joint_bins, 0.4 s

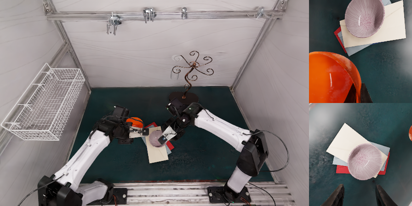R joints 43 100 88 -60 -17 -90, 254 -3 161, 3 42 -91, 69 65 32, 48. L joints -22 69 61 -57 9 70, 250 177 172, 33 -29 -90, -94 2 -35, 4. Camera -122 63 883, 64 0 -77, -1 -100 -1

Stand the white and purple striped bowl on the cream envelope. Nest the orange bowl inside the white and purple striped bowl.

78 104 121 95 116 78 169 92 160 147 136 137 150 0
